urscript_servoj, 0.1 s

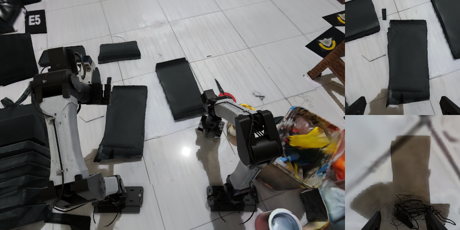R joints 14 99 57 -48 0 37, 271 -160 20, -1 0 -100, -39 -92 0, 58. L joints 13 77 98 -83 7 12, 281 271 310, 49 -2 -87, -2 -100 1, 95. Camera -121 9 876, 50 0 -87, -1 -100 0
servoj([0.2484, 1.7198, 0.9884, -0.8456, 0.0004, 0.6437]) # right
rq_move(100) # right
servoj([0.2194, 1.3426, 1.7162, -1.4448, 0.1299, 0.2078]) # left
rq_move(0) # left

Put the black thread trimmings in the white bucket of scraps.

servoj([0.2481, 1.7252, 0.9817, -0.8339, 0.0005, 0.6437]) # right
rq_move(141) # right
